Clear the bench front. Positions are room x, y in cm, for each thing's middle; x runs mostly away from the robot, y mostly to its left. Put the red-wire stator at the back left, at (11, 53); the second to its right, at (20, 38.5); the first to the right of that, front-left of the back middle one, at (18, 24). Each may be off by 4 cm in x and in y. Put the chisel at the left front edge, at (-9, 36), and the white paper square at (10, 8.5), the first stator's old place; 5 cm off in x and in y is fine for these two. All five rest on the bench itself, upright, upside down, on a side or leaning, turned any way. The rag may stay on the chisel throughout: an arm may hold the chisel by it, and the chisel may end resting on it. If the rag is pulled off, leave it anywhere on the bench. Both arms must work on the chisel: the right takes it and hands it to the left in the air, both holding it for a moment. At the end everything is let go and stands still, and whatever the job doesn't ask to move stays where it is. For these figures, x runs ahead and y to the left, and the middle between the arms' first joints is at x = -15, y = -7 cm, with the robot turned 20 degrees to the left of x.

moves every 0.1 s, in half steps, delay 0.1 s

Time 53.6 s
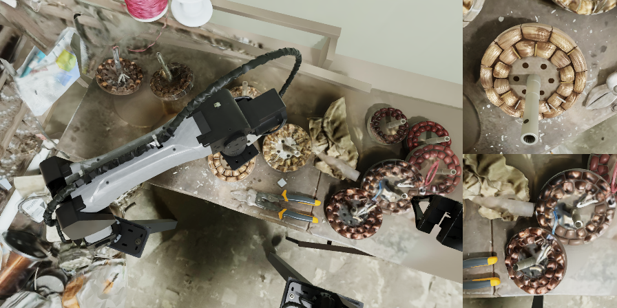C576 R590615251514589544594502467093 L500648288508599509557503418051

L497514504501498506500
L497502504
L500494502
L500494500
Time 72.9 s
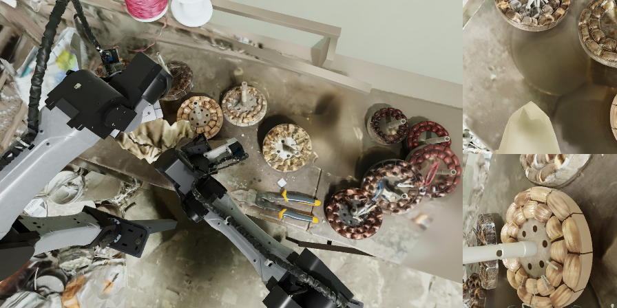C576 R478668301504559581532576443032 L437636311469583546593516533087

L506506503499504494500
L504506501497504495500
L502504500
hold
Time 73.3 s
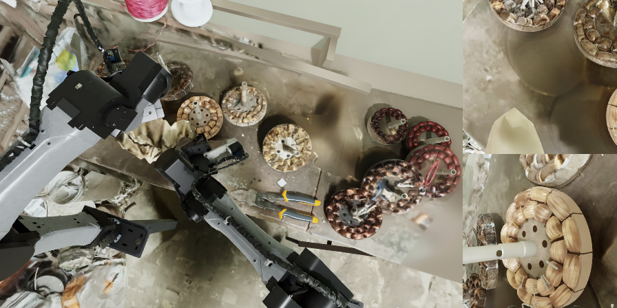C576 R478668301504559581532576443032 L438637312471584546594515532087

hold
L500498500502500498460
L500498500502498498460
L498496500502498498460
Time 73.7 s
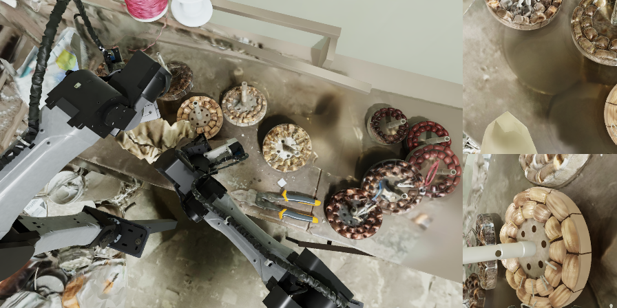C576 R478668301504559580532575443032 L438637312472585545594515531063

L502496500502498498460
L502496500502498498460
L502496500502498498460
hold
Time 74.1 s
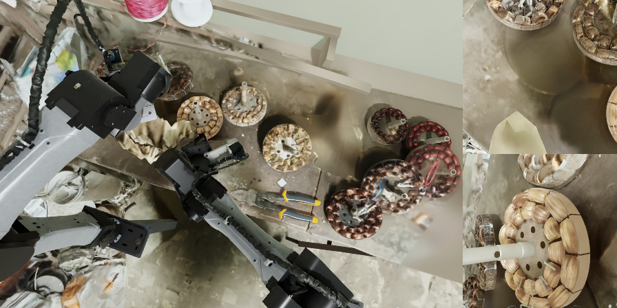C576 R478668301504559580532575443032 L438637312471584545594515531056

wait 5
R500500500500498502517
R500500500500498502517
R500500500500500500516
R505508495
R508512491495498495500
